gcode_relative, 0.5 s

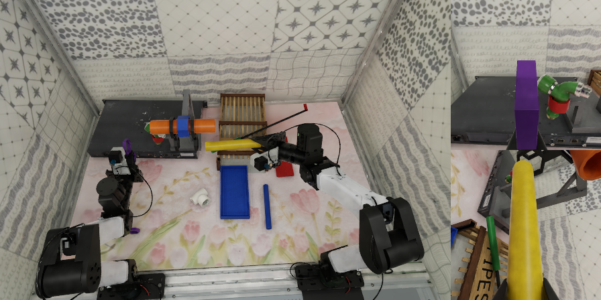R 369 -102 219, 54 80 -27, 44 0 90, 30. L 375 311 183, 100 -3 -1, -3 -100 -1, 10. Camera -138 5 928, 57 -1 -82, -5 -100 -2

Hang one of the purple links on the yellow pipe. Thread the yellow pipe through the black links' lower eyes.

T1 G91 G1 X0.3 Y0.5 Z0.4 A-0.1 B-0.1 C-0.2 S0.0
T2 G91 G1 X-0.3 Y-0.7 Z0.1 A-0.2 B0.0 C0.1 S0.0
